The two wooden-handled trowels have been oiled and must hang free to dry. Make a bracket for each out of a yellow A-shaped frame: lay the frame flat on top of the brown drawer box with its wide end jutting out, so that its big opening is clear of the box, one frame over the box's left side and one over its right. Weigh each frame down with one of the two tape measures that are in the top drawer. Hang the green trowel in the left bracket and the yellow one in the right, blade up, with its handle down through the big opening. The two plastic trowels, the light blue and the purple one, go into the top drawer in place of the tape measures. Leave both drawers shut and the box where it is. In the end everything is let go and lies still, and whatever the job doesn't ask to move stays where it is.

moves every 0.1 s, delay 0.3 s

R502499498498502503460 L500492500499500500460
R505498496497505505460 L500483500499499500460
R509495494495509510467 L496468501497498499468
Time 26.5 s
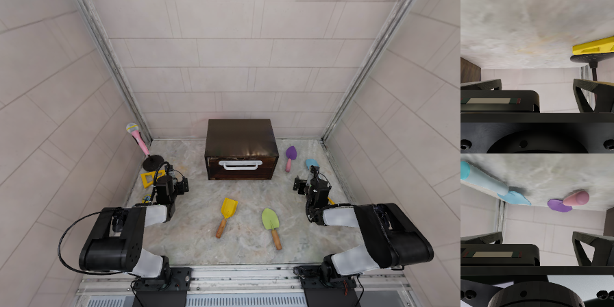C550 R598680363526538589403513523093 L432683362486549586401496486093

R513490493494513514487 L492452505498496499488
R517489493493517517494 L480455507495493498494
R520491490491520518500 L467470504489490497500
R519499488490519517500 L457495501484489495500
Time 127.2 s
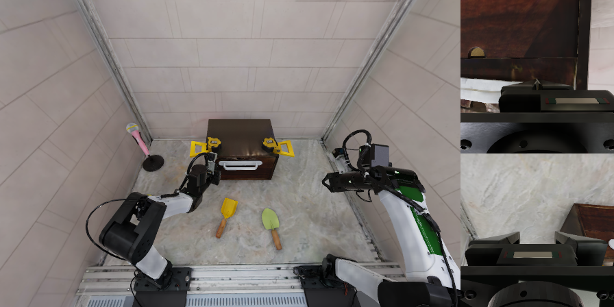C550 R597644335492587549401498486047 L486666372537531588408502538000

R508496502505503497500
R507497502505503497500
R507497502505503497500
R507497502504502498500
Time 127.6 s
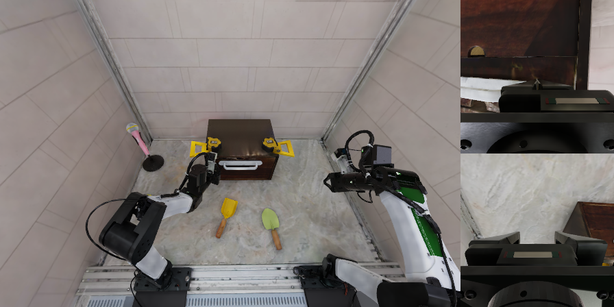C550 R599644335493586550401498488047 L487666372537531588408501539000

R505497502503502499500
R503499502
hold
hold
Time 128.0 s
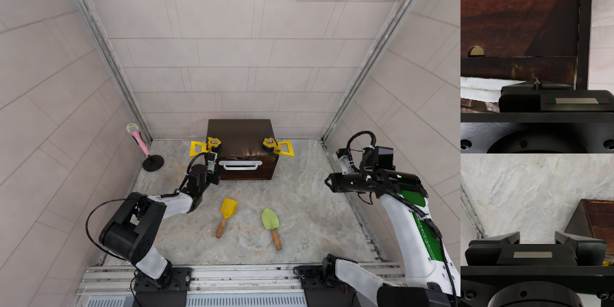C550 R600644335495585553400501490047 L487666372537531588408501539000

hold
hold
L497498492500499500540
L495498483500499500540
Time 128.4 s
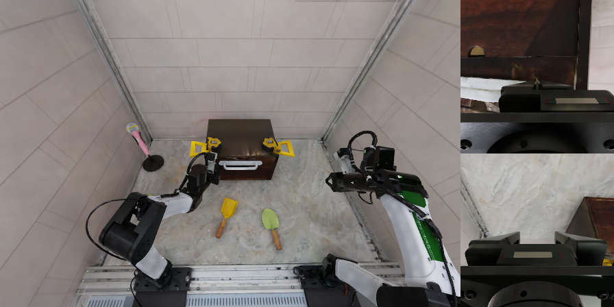C550 R601643336496584554400501491047 L487666372537531588408501539000

L495494470500500499540
L493493459498500499540
L503501455489502498540
L516509457480504497526
L524522461471504497510
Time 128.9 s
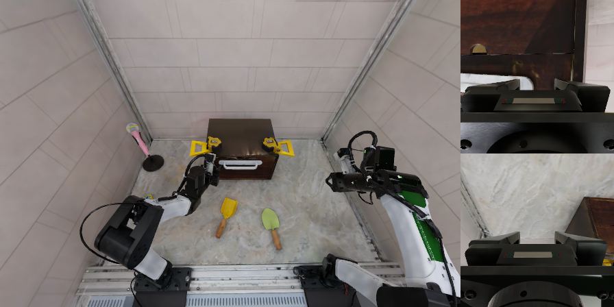C550 R601643336496584554400501491047 L484663367536528589407501537065

L525529464466503497500
L525530465464502498500
L523530462463501499500
L523529460462501500500
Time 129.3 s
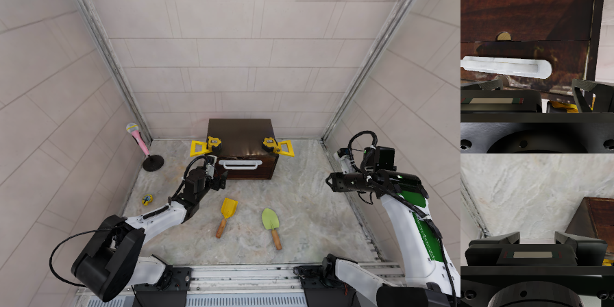C550 R601643336496584554400501491047 L490658360541534585409509541091

L522530458462500502500
L522534457461499504500
L522539455460498506500
L522541452459496508500
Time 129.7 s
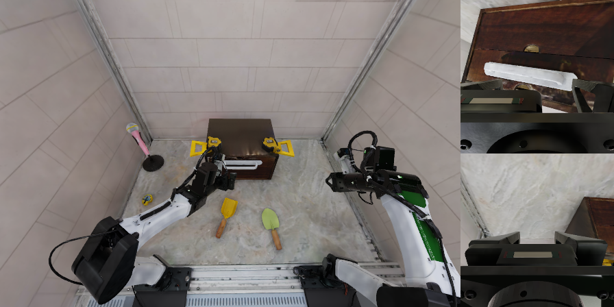C550 R601643336496584554400501491047 L499658355545551573411523539091

L522540450460495510500
L522538448462494511500
L520538447463493512500
L507535454470494511500
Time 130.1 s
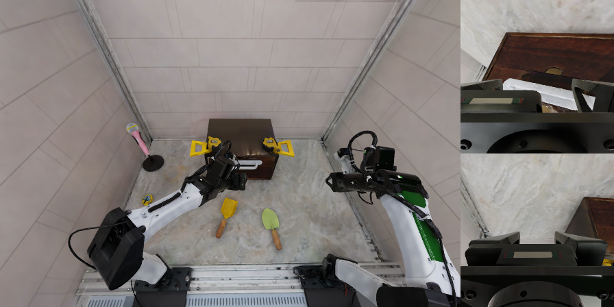C550 R601643336496584554400501491047 L511660349545569557411533531091

L506534454471493511500
L508533453471492512500
L510528457474493511500
L513529454474494512500
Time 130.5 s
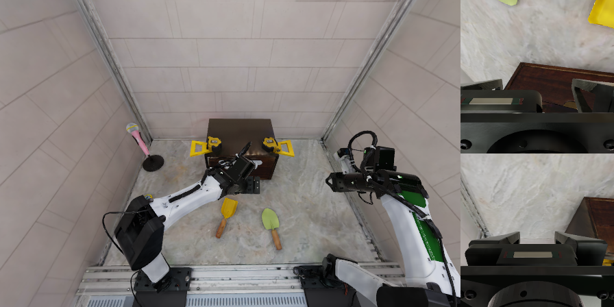C550 R601643336496584554400501491047 L522665341541582540409537519091

L510531453473492515500
L506528457476493514500
L507530454477492516500
L504530452477491519500
